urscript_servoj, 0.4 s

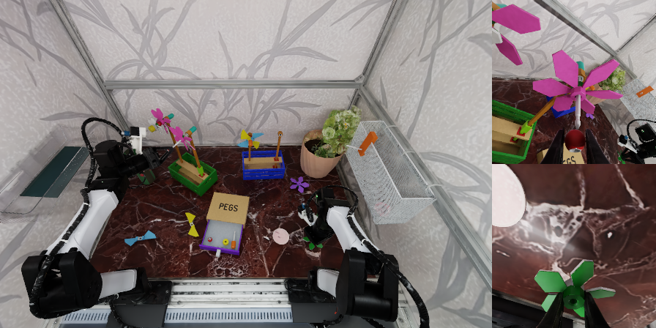R joints -7 70 39 -60 0 -34, 167 -326 70, -1 0 -100, 45 -89 0, 20. L joints 6 73 59 0 48 -29, 387 215 340, 72 -68 -17, -45 -64 62, 18. Camera -134 -61 878, 65 0 -76, -1 -100 0
servoj([-0.1197, 1.2218, 0.6870, -1.0492, -0.0026, -0.6020]) # right
rq_move(199) # right
servoj([0.1007, 1.2728, 1.0352, -0.0040, 0.8362, -0.5098]) # left
rq_move(205) # left

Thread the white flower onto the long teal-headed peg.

servoj([-0.1161, 1.2103, 0.6870, -1.0518, 0.0060, -0.5995]) # right
rq_move(255) # right
rq_move(255) # left
